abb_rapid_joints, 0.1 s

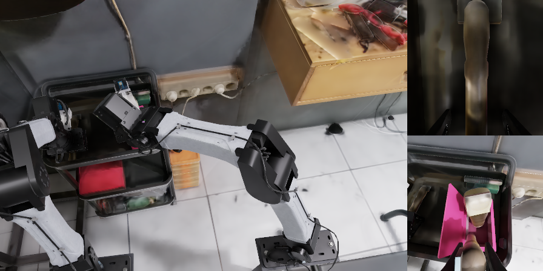R joints 57 120 102 -32 30 32, 366 142 168, 72 20 -67, 25 -97 -1, 27. L joints 13 107 60 -22 3 7, 388 349 15, 36 3 -93, 9 -100 0, 61. Camera -121 18 848, 52 -8 -85, -12 -99 2
T_ROB_R: MoveAbsJ [57.0,120.3,101.8,-32.2,29.8,31.5], vmax, fine, tool0;
T_ROB_R: g_MoveTo 27.1;
T_ROB_L: MoveAbsJ [12.7,107.1,59.9,-21.8,2.9,6.9], vmax, fine, tool0;
T_ROB_L: g_MoveTo 61.0;

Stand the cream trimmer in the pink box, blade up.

T_ROB_R: MoveAbsJ [57.3,119.5,95.1,-25.0,31.2,32.0], vmax, fine, tool0;
T_ROB_R: g_MoveTo 0.0;
T_ROB_L: MoveAbsJ [12.6,107.2,59.7,-19.5,2.9,6.7], vmax, fine, tool0;
T_ROB_L: g_MoveTo 61.5;
